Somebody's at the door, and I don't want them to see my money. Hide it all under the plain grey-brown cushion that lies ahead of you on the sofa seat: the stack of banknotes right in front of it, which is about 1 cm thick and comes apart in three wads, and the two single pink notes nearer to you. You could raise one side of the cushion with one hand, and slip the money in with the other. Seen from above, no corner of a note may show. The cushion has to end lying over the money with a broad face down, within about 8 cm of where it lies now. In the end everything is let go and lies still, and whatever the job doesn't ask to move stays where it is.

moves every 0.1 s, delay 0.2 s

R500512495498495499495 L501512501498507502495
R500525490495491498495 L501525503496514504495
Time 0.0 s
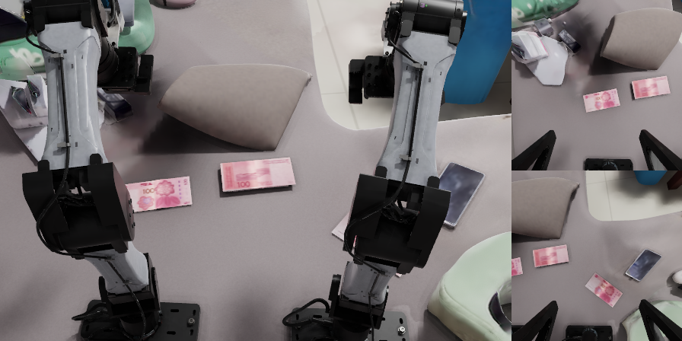C550 R551643414500589545600502495095 L440643421502588547600500497095

R499534486494486497491 L502534504494520505491
R499532486496484496494 L502535505495523506494
R499529487498482496491 L502533507496525506491
R498528488498481496494 L503535508496526506494
R498529489498480496491 L503534508495527506492
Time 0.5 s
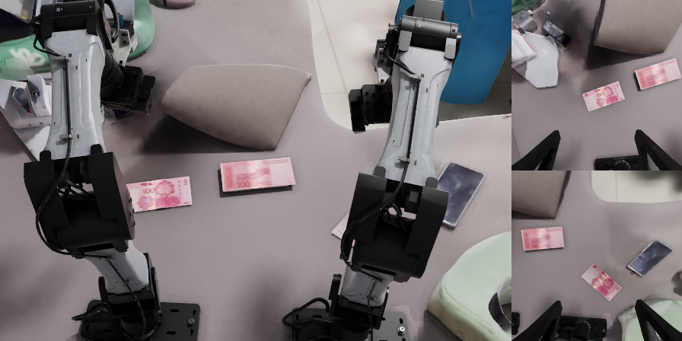C550 R551659406498594533600499509082 L441658422506593537597504474080

R498530490498480496494 L503535508495527505494
R498531489498481497491 L503535508495527505491
R498531489498481497494 L504536506495527505494
R498531489497481497491 L504536506495527505492
R499531489497481496494 L504536506495527505494
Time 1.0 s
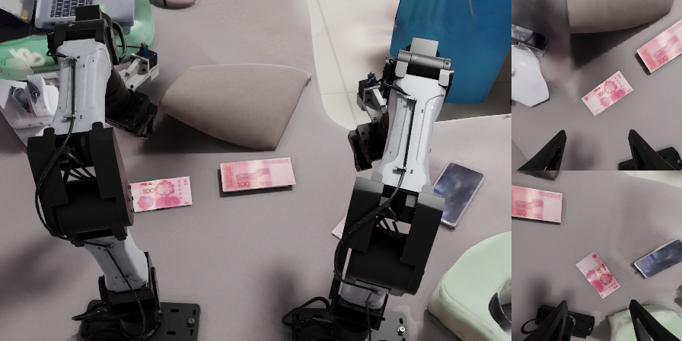C550 R551672401495597524596498528070 L441671424508596527586507449068

R500532489497481496491 L504536506495527506491
R501533487497481495494 L505536505494528506494
R502533487496482495491 L504537504494528506492
R503533487496482495494 L503537504494527507494
R503533487496482495491 L503538502493527507491
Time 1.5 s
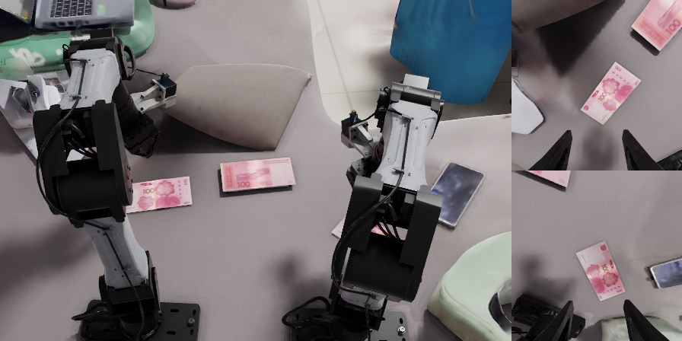C550 R550689394494599513587499550055 L442688427509598516564507423054

R503534487495481495494 L503538503493527507494
R503532488496482495491 L502536502493525506492
R503528490496484496494 L501532501494523506494
R502523492496486496500 L501526500495520505500
R502515495497490498500 L501516498496514503500
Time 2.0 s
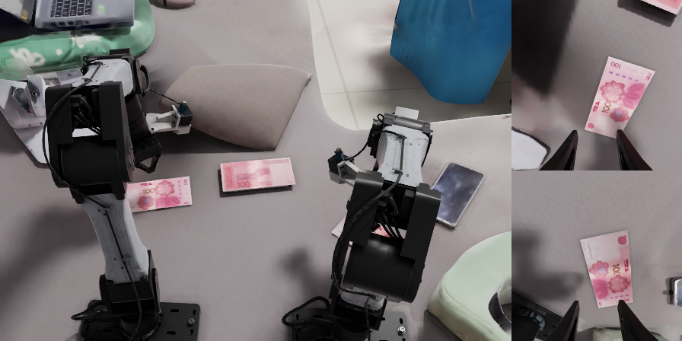C550 R551702388497600505575499566043 L442702429505600507539505408042

R501512495498492498494 L501514497495512503495
R500512494498493499494 L502513496495511502495
R499513492497493499500 L503514495494510502500
R499511493496493499500 L503513494495509502500
R499510494497494499500 L502512493495508502500
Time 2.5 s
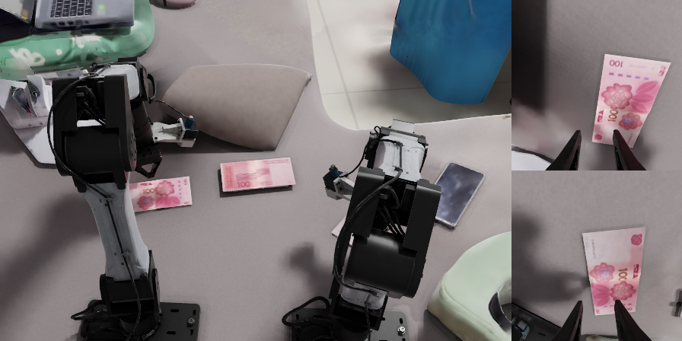C550 R552707387499600503570498571038 L442707431502600505527504404037

R499510493497494499500 L502512493495508502500
R498510492496494500500 L503512493494508502500
R498508493496494500500 L503512493494507501500
R498506494497496500500 L503508492494506501500
R498504494498497500500 L502505492495504500500
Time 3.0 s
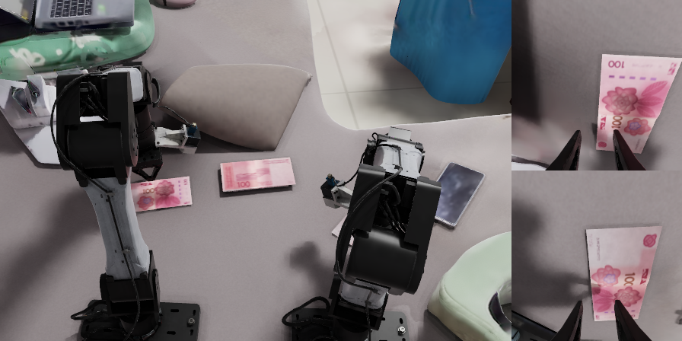C550 R552710386501600501567499574038 L442710431501600504521504402037

R498502495498497500500 L502503491495503500500
R497501495498497501500 L503503491495503500500
R497501495498498501500 L503503492496503500500
R497501495498498501500 L503503492496502500500
R497501495 L502503492496502500500
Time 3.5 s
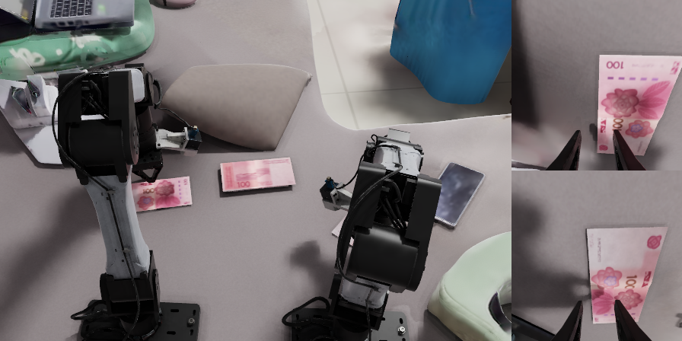C550 R552711386501600501566498575038 L442710431500600503519503402037

R498500496 L502503492496501500500
R498500496 L501502493496501500500
R498500497 L501501495
R499500498 L500500497
hold
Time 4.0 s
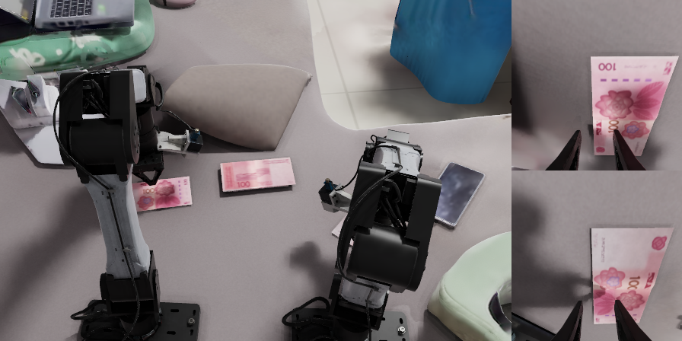C550 R552711385501600500565499576038 L443711429500600500517500402037

hold
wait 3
R501504502 L502503503
R503508504 L504507506
R503511504 L504510505
R502512505 L502511506
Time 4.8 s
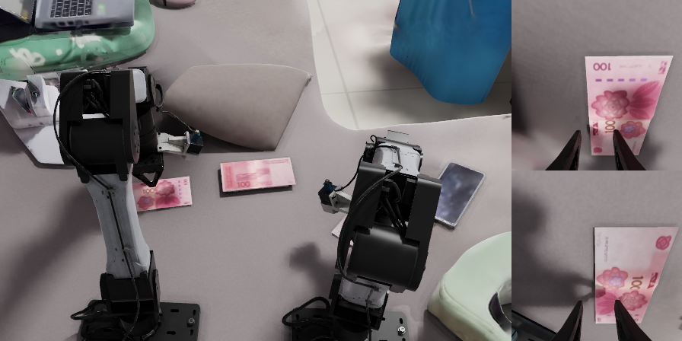C550 R552711385501600499564500577038 L443712429500600498517498401037

R502510505 L500508506503498500500
R502508505 L499508504503498500500
R502507505 L499508503502498500500
R501507505 L499507503
R501506504 L499506504
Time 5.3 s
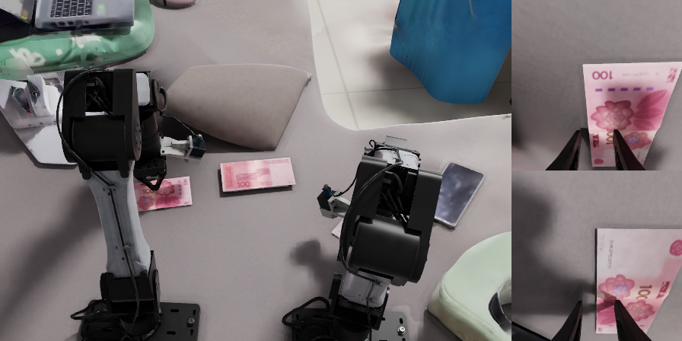C550 R551715384500600499564501577038 L444715429500600498516498401037

R501505504 L499505503
R501504504 L499505503
R501504504 L499505503
R501504503500501500469 L499504503502498500469
R501504503500501500469 L499504503502498500469
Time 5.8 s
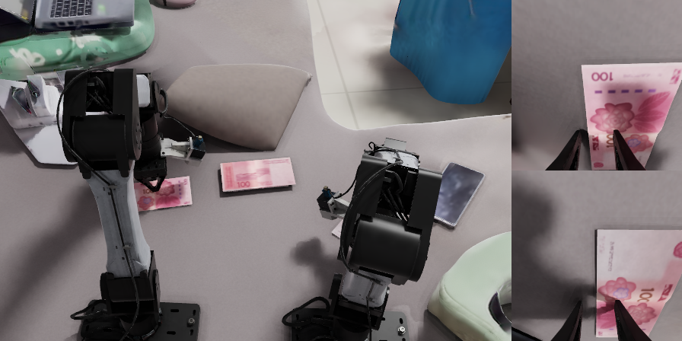C550 R551715384500600499564501577038 L444715429500600498516498401037

R498504499499501502486 L499505503502498500486
R500504501 L500506497
R500503501 L500505498
R500503501 L500504498
R500495501 L500496498
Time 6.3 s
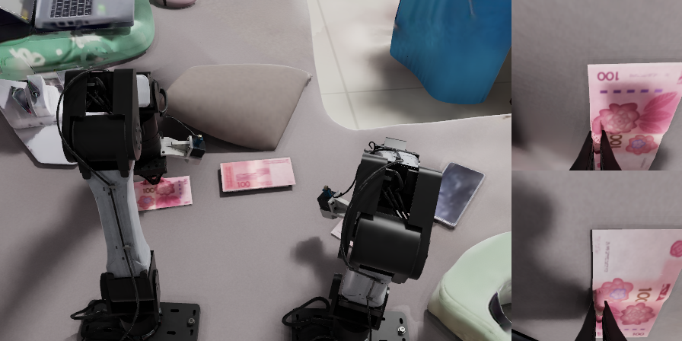C550 R552715385501600499564500577009 L444715430500600500516501401009

R500487501 L500488498
R500468501 L500469498
R500449502 L500450498
R501455503 L500453500
R499472499 L500462503503499500500
R497491492496501502500 L500476499
R498495493497501501500 L500484500
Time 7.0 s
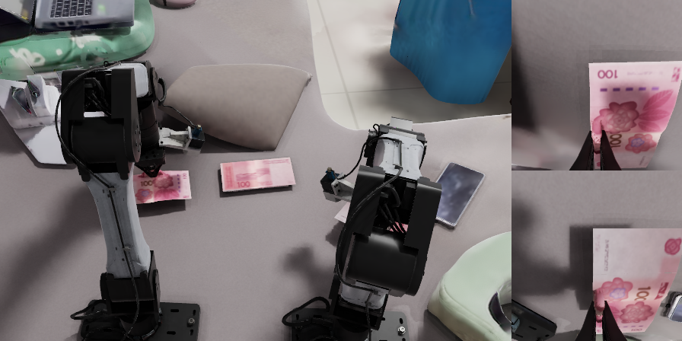C550 R553704387502600502564497577009 L444707430500600498517498401009

R499495498 L500485504503499500500
R500495500 L500485506504499500500
R500495502 L500486506504499500500
R501495503 L500488505504500500500
R501496504 L500493503
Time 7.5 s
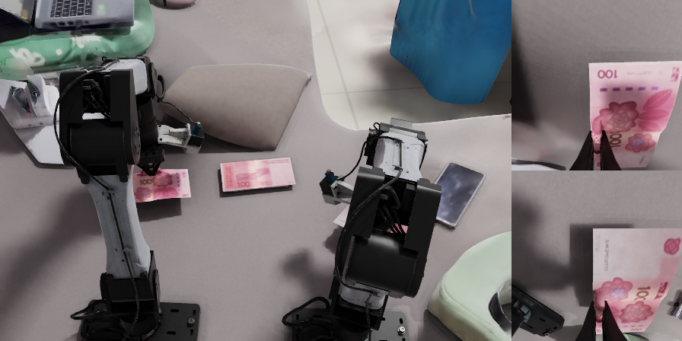C550 R552704385500600498564501577009 L444705429500600497517497402009

R500498502 L500498501
hold
hold
hold
hold
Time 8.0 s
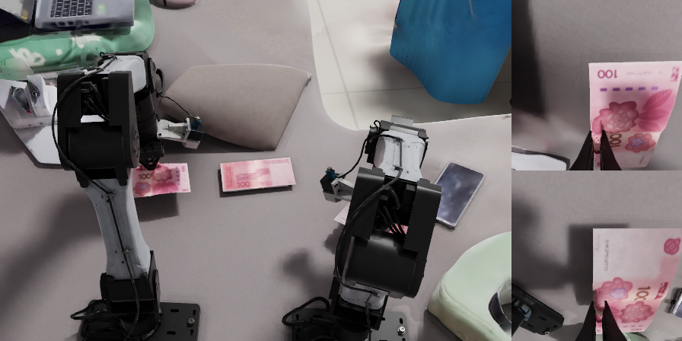C550 R552703385501600499565500576009 L444703430500600500518500402009

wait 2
L515501504
L529501508
L541501511
L532503509
L531507507497498499500
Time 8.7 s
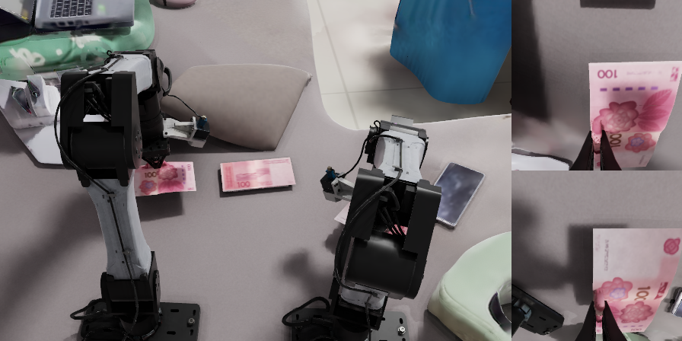C550 R552703386501600499565500576009 L453701432500600502514502401009

L533508506496497500500
L539507509497498500500
L532506505497498500500
L531507505497497500500
L533507505497497500500
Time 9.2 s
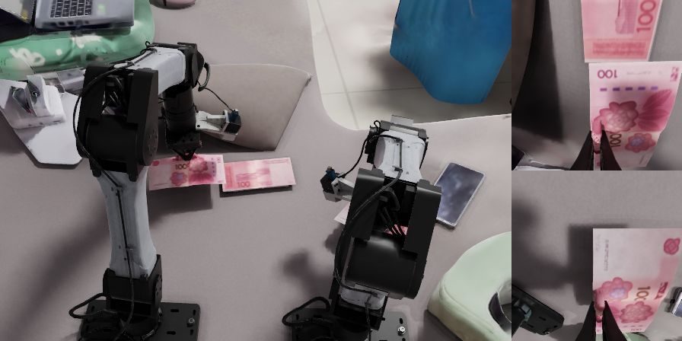C550 R552703386501600499565500576009 L466701436500600502512502401009

L539507508497497500500
L532508505497498500500
L531508505497498501500
L532508505496498501500
L539508508497498501500
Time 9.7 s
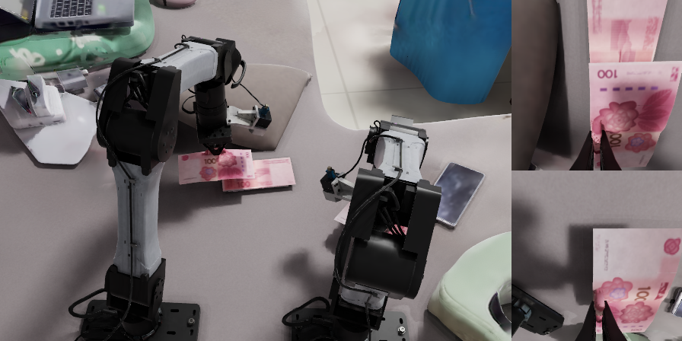C550 R552703386501600499565500576009 L480701439501600502512502401009

L531509504497498501500
L530513502496498501500
L530516503496498502500
L529517506497498502500
L520526501497498502500
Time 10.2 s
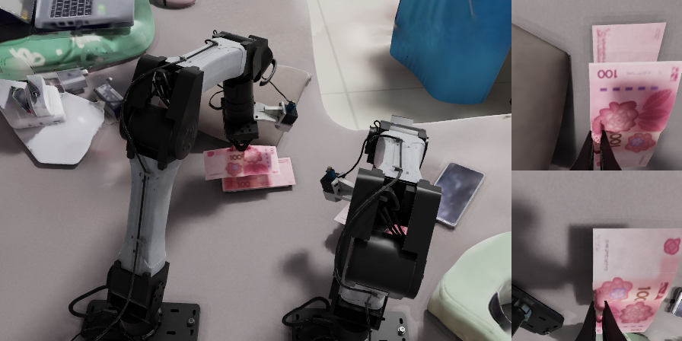C550 R552703386501600499565500576009 L494702443501600502512502401009

L508532497497498502500
L501528499497498502500
L499523499498498501500
L499519500498498501518
L499516499498498501518
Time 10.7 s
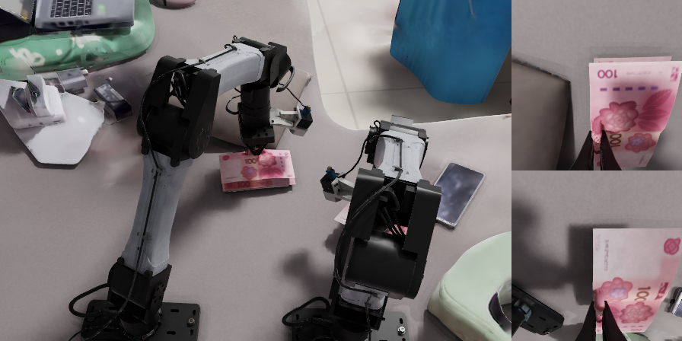C550 R552703386501600499565500576009 L499707443501600501511501401011

L499515499498499501511
L498515498
L495499497497498501500
L492483497497497500500
L492481497497497499500
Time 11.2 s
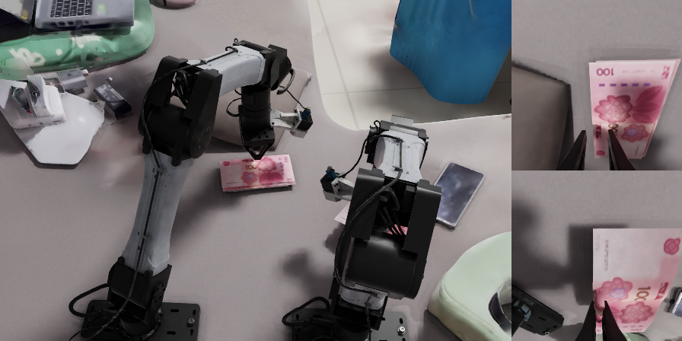C550 R552703386501600500565500576009 L499708443501600501512501401026

L480480497497492495506
L469480494496489491506
L465479493497487490500
R488500509500494500500 L465478492497487489505
R476500517500489500500 L470481491497489489505
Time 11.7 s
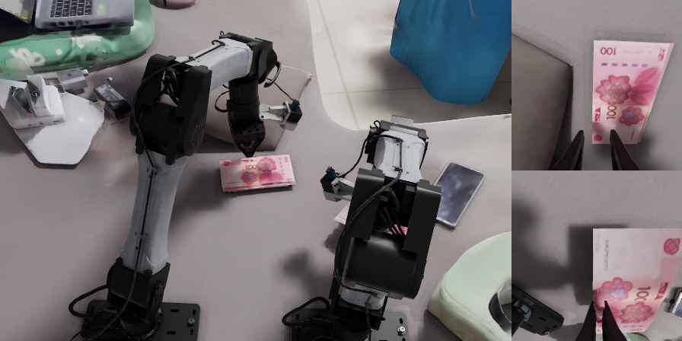C550 R552703386501600500564500577009 L488702443507600497524495403032

R467500525500485500500 L471484489496489488500
R466498529500486500500 L469485489496489487505
R466497532501487500500 L468484490496489487505
R466497531501488500500 L469482490497489487500
R466498531501487500500 L473483490497490487506
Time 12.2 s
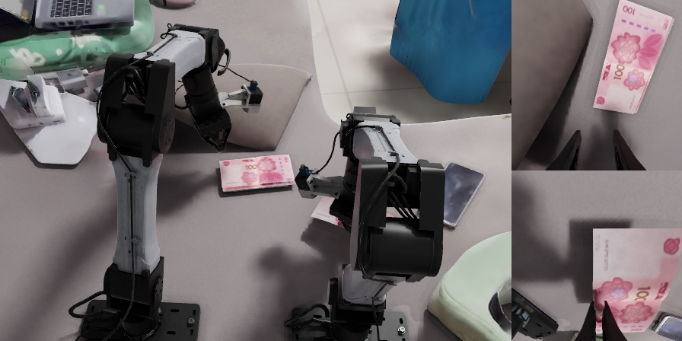C550 R540703393501600499547501588009 L475698442520598496539488409040

R465499530501487500500 L476485489496490486506
R465499530501486500500 L477487490496491486500
R464499530501486500500 L480489492496490486507
R464499530501486500500 L484490493497490486507
R464500530501485500500 L487491494497490486500
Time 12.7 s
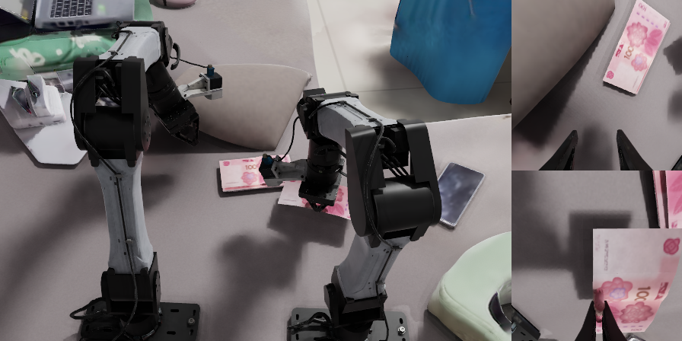C550 R525703405501600499527501596009 L462694441534594497553478418048

R464500529500484500500 L489493495497490486508
R464501529500483500500 L489494496496490485508
R464501528499482500500 L490496497496489485500
R465505525499482499500 L490499499495488484508
R466509523498481499500 L490501501494486483508
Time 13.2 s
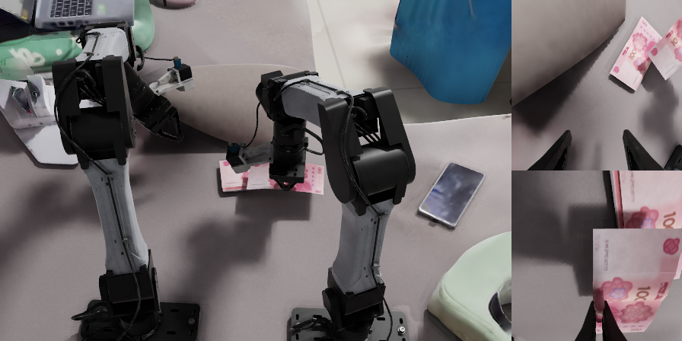C550 R510702418500600501507499600009 L454691441548588502561468428059

R473510516497484499500 L493503501494488485500
R485518509497489498500 L493503503494486484507
R494525502498494498500 L492502504494485483507
R499521499498496499500 L492502505494484482509
R500517498498497499500 L491504506494484483506
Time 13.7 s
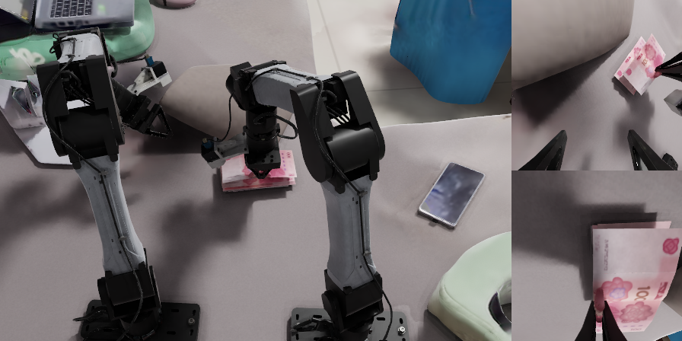C550 R501706425500600501491499600009 L448691443560580507566455440073

R500512499498497499518 L494503506494485483507
R500511498498498499518 L495502507495486484505
R501511497497498498512 L494503508495485484507
R501511496497498498500 L494503508496485484500
R501497495498500499500 L494504509496485484505
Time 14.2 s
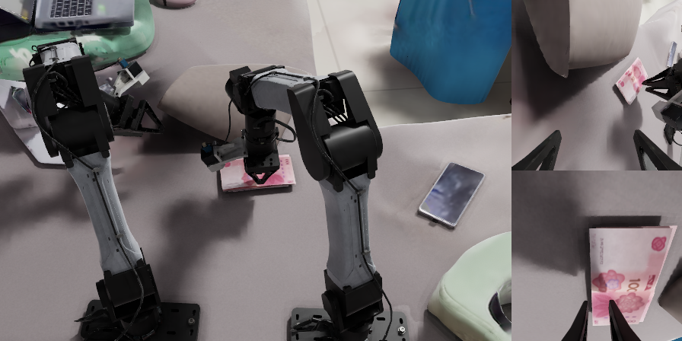C550 R500707426499600502490497599025 L444692445570570515568441456085

R501483495499502500500 L495505508495485483500
R501481493502508504506 L495506509495485483500
R500479494506514509506 L495506509495485483500
R500482494509519512507 L496506510495485484505
R499489495510521513505 L497506511496484484505
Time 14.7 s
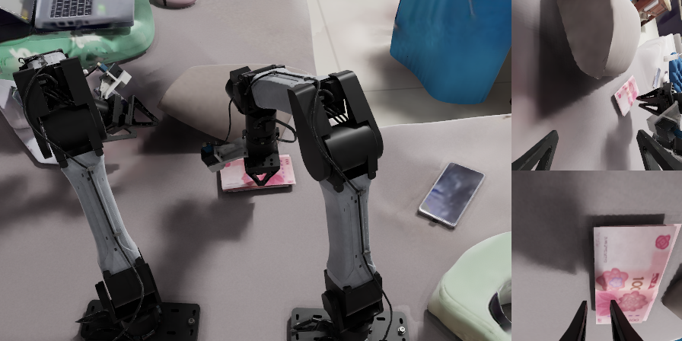C550 R500705424498600503494497600031 L440693448577559525564429472089

R498495499510523514507 L497506512496484484500
R497497503511524515505 L497505513496484484500
R497496505512524515506 L496502515497484484500
R496494507513524516500 L496502515498484484500
R495493508514525516506 L496501515498484485500
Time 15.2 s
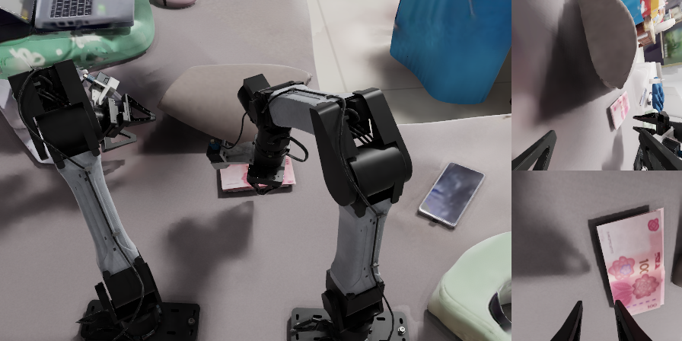C550 R502705418485598515522488597041 L439696451579548538555417490094

R495493509514525516505 L495499516499484485500
R495492509514525516507 L494494517500485486500
R495492510515525516505 L494490518502485487500
R496491511515525516506 L494486515504489491500
R496491511516525516505 L495484512505493495500
